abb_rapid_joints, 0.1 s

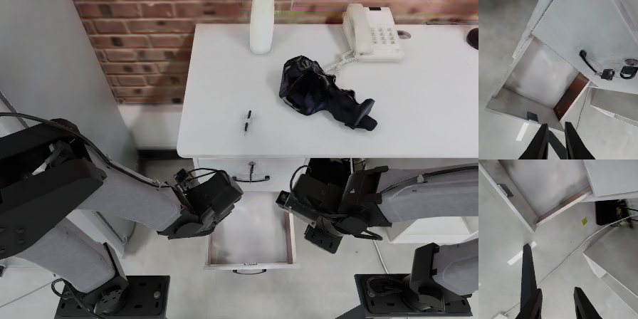R joints 62 79 34 -39 19 1, 142 -136 386, 32 -5 -94, 82 -49 31, 35. L joints -56 88 23 5 -20 -89, 210 101 353, 54 -19 -82, 47 -74 48, 18. Camera -126 58 1002, 60 -1 -80, -1 -100 1
T_ROB_R: MoveAbsJ [61.8,78.7,34.4,-38.6,18.9,0.9], vmax, fine, tool0;
T_ROB_R: g_MoveTo 34.8;
T_ROB_L: MoveAbsJ [-56.2,88.1,23.2,4.7,-19.7,-89.3], vmax, fine, tool0;
T_ROB_L: g_MoveTo 18.4;

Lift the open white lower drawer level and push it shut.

T_ROB_R: MoveAbsJ [69.7,85.7,28.7,-28.3,25.0,7.1], vmax, fine, tool0;
T_ROB_R: g_MoveTo 33.1;
T_ROB_L: MoveAbsJ [-54.5,94.6,18.1,20.9,-21.4,-94.1], vmax, fine, tool0;
T_ROB_L: g_MoveTo 16.5;
